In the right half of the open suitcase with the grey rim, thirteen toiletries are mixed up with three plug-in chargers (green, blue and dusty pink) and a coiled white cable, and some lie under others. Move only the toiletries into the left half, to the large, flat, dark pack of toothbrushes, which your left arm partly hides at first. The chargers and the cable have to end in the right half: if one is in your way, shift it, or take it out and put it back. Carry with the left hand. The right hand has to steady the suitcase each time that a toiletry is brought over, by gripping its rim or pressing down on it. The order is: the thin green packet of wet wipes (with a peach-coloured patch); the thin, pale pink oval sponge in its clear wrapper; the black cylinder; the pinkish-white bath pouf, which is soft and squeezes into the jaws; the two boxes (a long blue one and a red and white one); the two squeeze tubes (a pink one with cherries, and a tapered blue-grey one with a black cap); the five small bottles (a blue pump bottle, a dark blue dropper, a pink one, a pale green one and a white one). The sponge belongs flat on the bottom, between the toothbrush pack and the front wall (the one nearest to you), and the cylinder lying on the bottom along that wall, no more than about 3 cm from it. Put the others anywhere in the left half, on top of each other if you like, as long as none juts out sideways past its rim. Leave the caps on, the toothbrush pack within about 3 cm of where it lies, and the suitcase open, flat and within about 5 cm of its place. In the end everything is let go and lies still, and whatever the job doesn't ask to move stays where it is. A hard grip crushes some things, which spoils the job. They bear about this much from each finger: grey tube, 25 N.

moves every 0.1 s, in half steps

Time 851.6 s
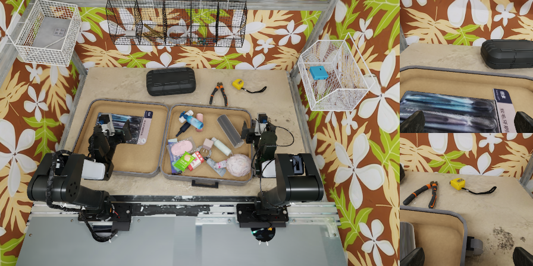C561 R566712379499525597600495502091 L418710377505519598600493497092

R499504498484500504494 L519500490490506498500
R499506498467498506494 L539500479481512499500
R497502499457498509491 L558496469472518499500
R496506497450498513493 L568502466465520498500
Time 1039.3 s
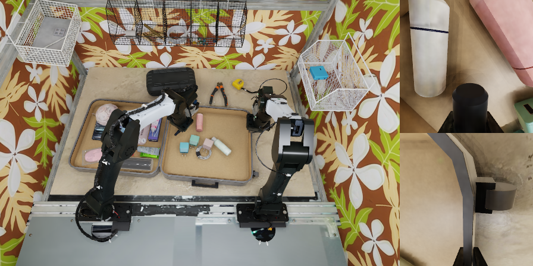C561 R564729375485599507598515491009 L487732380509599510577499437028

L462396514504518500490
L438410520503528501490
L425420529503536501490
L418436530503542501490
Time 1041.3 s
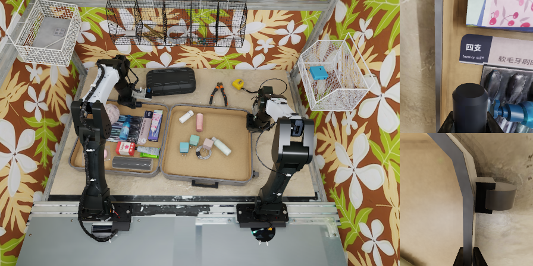C561 R564729375485599507598515491009 L429721404513599501499501400028

L496538497497520490490
L502544499498514492490
L505540502498510492490
L507534501498506492490
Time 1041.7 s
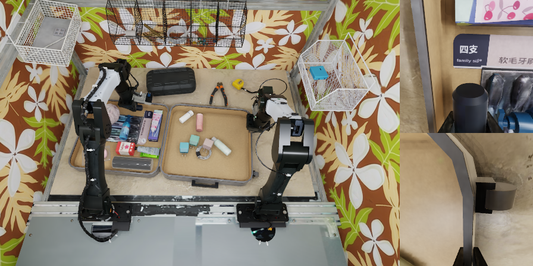C561 R564729375485599507598515491009 L429727404514599499493500400028

L507528501498504492490
L506526499498504492490
L507526496498504492490
L507528496498504492490
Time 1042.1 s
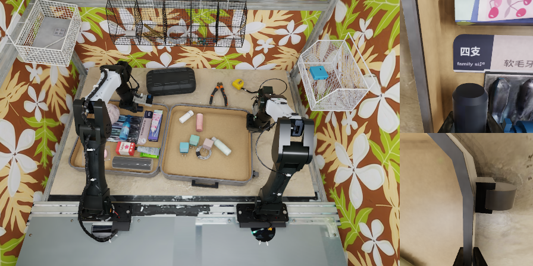C561 R564729375485599507598515491009 L429730404514599499492500400028

L507526496499502494490
L506518499499502494490
L506510499499502494490
L507504501499502494490
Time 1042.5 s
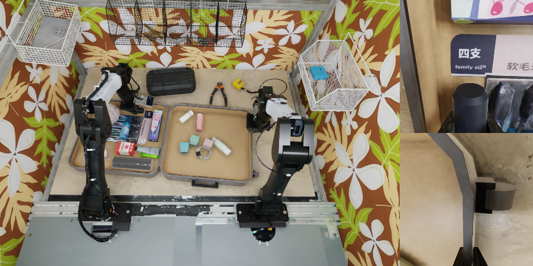C561 R564729375485599507598515491009 L429732404514599499492500400028

L508504498497502495490
L507504496497502495490
L507504496496502493490
L505502497499502494490
L505500497
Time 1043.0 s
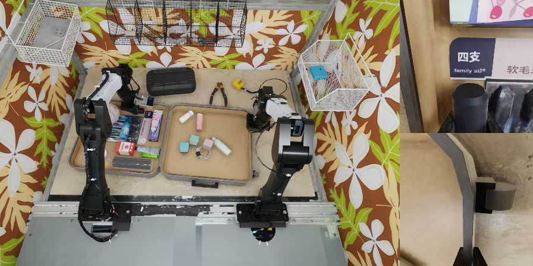C561 R564729375485599507598515491009 L430733404516599499492500400028

hold
hold
hold
hold
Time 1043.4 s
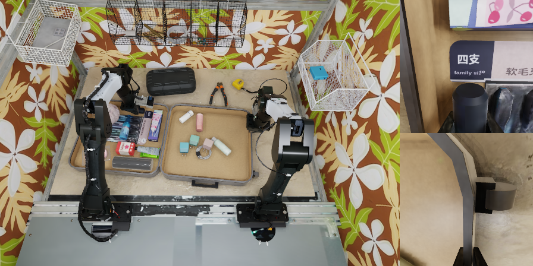C561 R564729375485599507598515491009 L430733403517599498491500400028

hold
hold
hold
L499496503
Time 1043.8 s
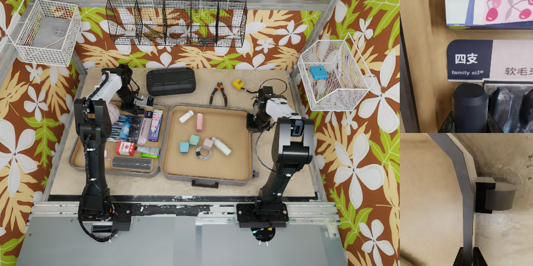C561 R564729375485599507598515491009 L430733403517599498491499400028

L499494503
L499496503
L499496503500500500516
L499496503500500500516
L499496503500500500514
L499494503
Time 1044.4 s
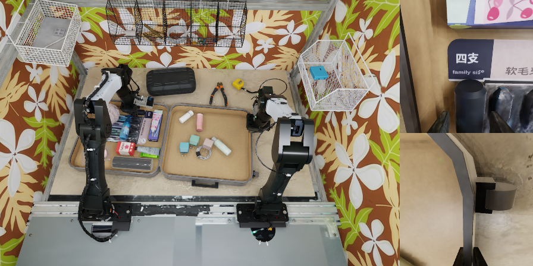C561 R564729375485599507598515491009 L430733403517599498491499400042

L501496502
hold
L498478496
L495456496
